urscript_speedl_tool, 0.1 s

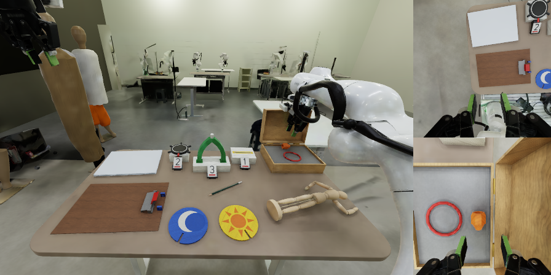R 484 406 848, -17 98 5, -2 -5 100, 54. L -448 32 507, 0 98 18, 100 0 0, 39. Camera 555, 1 46 89, 100 -1 0

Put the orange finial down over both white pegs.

speedl(in_tool([0.015, -0.066, 0.029, -0.17, 0.01, 0.04]), a=5) # right
rq_move(104) # right
speedl(in_tool([0.000, 0.000, 0.000, 0.00, 0.00, 0.00]), a=5) # left
rq_move(135) # left
